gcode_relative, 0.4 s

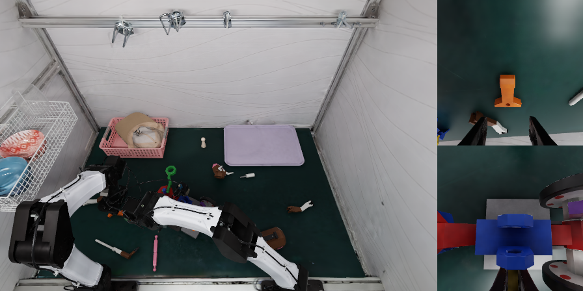R 235 75 97, 48 -25 -84, -45 -89 1, 12. L 276 329 66, 4 20 -98, -99 17 -1, 44. Camera -125 -61 900, 65 -1 -76, -1 -100 0

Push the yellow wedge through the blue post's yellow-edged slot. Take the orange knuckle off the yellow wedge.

T1 G91 G1 X0.2 Y0.5 Z0.4 A0.0 B0.0 C-0.1 S0.0
T2 G91 G1 X0.0 Y0.0 Z0.0 A0.0 B0.0 C0.0 S44.0
